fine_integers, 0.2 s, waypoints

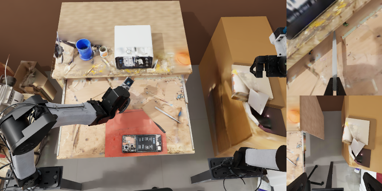R 277 -448 298, 44 -1 -90, -2 -100 0, 95. L 346 59 41, 77 -21 -61, -50 -78 -37, 7. Camera -88 9 885, 44 -5 -90, -6 -100 3
27747,-44812,29821,30570,-329,7099,9460,34598,5946,4095,-25434,9950,-13454,709

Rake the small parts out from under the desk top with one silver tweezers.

27743,-44806,29827,30571,-325,7102,9460,37964,4114,1673,-25579,10173,-12636,0
